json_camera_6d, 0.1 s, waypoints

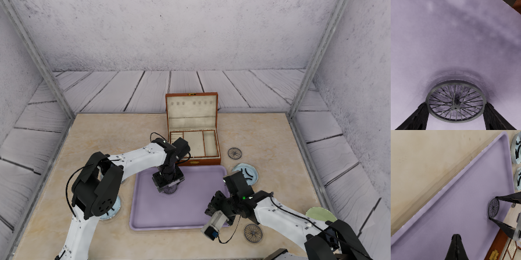R 44 290 817, -63 38 67, -65 -74 -18, 0. L -104 228 929, -2 66 75, 86 -38 35, 64. Camera 869, 1 -66 -75
{"right": {"position": [0.044, 0.290, 0.817], "rotation": [-0.429, 0.549, -0.717, -0.645, -0.742, -0.183], "gripper": 0.000}, "left": {"position": [-0.104, 0.228, 0.929], "rotation": [-0.515, -0.648, 0.561, 0.857, -0.376, 0.352], "gripper": 0.064}}

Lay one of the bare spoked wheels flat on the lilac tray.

{"right": {"position": [0.045, 0.291, 0.817], "rotation": [-0.441, 0.545, -0.713, -0.642, -0.747, -0.174], "gripper": 0.000}, "left": {"position": [-0.104, 0.227, 0.929], "rotation": [-0.506, -0.650, 0.567, 0.862, -0.375, 0.340], "gripper": 0.080}}
